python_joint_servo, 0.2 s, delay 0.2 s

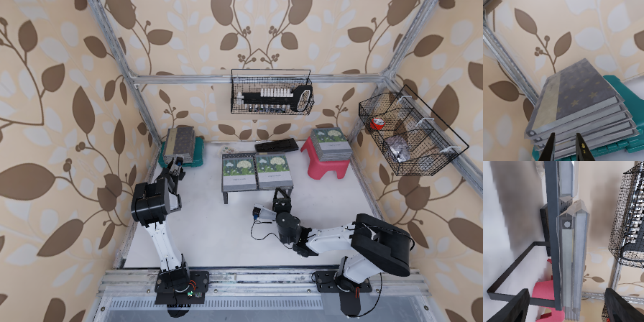R joints 60 91 27 51 56 -79, 292 -73 149, 99 6 -13, 13 1 99, 74. L joints 14 119 44 77 10 30, 497 406 139, 100 8 2, 8 -86 -50, 19. Camera -120 71 887, 63 1 -77, 0 -100 -1
right.servo_j([1.056, 1.588, 0.463, 0.885, 0.985, -1.384])
right.gripper.move(0.074)
left.servo_j([0.248, 2.075, 0.761, 1.338, 0.173, 0.522])
left.gripper.move(0.019)

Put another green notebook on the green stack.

right.servo_j([0.985, 1.648, 0.493, 0.940, 0.911, -1.411])
left.gripper.move(0.018)
